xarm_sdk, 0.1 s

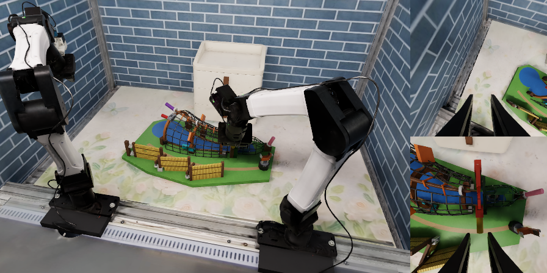R 258 -102 116, 50 8 -86, 14 -99 -1, 29. L 261 446 288, 53 19 -82, 35 -94 1, 31. Camera -467 -153 704, 77 15 -62, 20 -98 0
right.set_servo_cartesian([257.5, -101.7, 116.4, -179.7, -30.6, 8.1])
right.set_gripper_position(269)
left.set_servo_cartesian([261.1, 445.8, 288.3, 179.6, -34.6, 20.4])
left.set_gripper_position(287)

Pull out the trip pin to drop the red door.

right.set_servo_cartesian([265.3, -99.8, 106.8, -179.6, -30.6, 8.4])
right.set_gripper_position(271)
left.set_servo_cartesian([261.0, 445.8, 288.1, 179.6, -34.5, 20.5])
